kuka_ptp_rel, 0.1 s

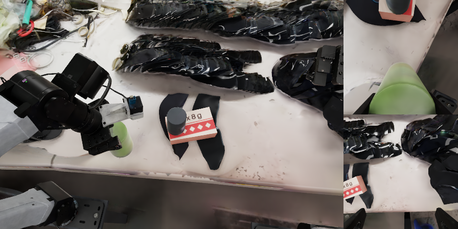R joints 3 85 101 -82 -2 4, 313 -281 299, 41 5 -91, -1 -100 -6, 94. L joints -25 67 57 -68 11 37, 187 177 156, 11 -26 -96, -89 -45 2, 67. Camera 6 -11 699, 42 9 -90, 14 -99 -3

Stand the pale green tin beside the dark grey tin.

R: GRIP(94.5)
L: PTP_REL {A1 -0.02, A2 -0.03, A3 0.06, A4 -0.01, A5 -0.01, A6 -0.02}
L: GRIP(46.6)
